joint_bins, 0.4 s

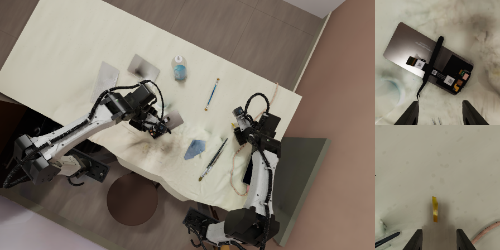R joints 3 124 96 -50 -14 -48, 459 -244 52, 19 25 -95, 80 -60 1, 36. L joints -24 107 81 -58 19 69, 314 111 92, -4 -33 -94, -100 7 2, 48. Camera 330 -46 865, 5 2 -100, 44 -90 0

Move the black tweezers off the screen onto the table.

128 128 127 129 128 127 99 119 149 144 126 129 150 125
